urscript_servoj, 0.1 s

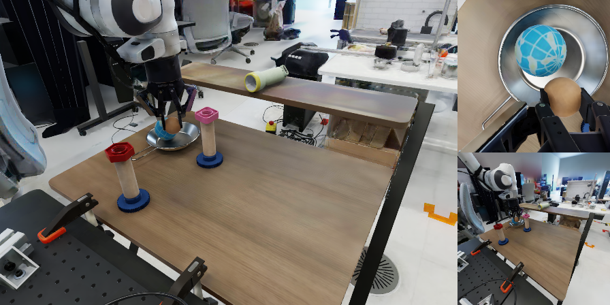R joints 27 40 -10 -105 10 144 144, 610 193 66, 0 -1 -100, 73 -68 1, 33. Camera 185 -321 401, 65 53 -55, 61 -79 -4
servoj([0.4764, 0.6904, -0.1711, -1.8402, 0.1811, 2.5155, 2.5199])
rq_move(157)

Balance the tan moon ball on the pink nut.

servoj([0.5316, 0.5273, -0.2228, -1.8264, 0.0551, 2.2684, 2.4985])
rq_move(255)
